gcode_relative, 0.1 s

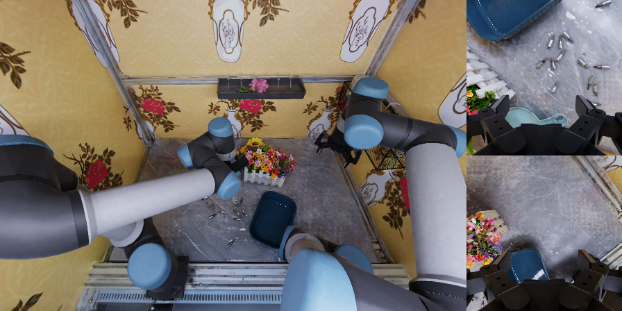R 329 -311 318, -1 -1 -100, -67 -74 1, 85. L 344 57 182, -1 -11 -99, -54 84 -9, 85. Camera -120 36 880, 64 2 -77, 1 -100 -2

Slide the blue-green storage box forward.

T2 G91 G1 X-7.7 Y-11.7 Z-8.2 A-0.5 B-0.6 C-7.0 S84.9
